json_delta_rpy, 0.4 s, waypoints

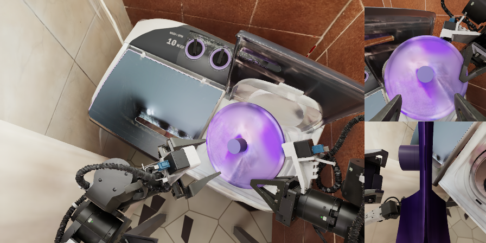R 220 -93 619, 27 79 -55, 34 -61 -72, 4. L 253 16 657, 49 -85 -17, -86 -50 1, 67. Camera 186 25 1102, 29 11 -95, 15 -99 -7

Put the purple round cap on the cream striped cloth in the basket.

{"right": {"position": {"x": 3.3, "y": -1.5, "z": -2.1}, "rotation": {"roll": -0.6, "pitch": 0.1, "yaw": -0.5}, "grip": 0.00}, "left": {"position": {"x": -0.1, "y": -0.1, "z": 0.5}, "grip": 0.70}}
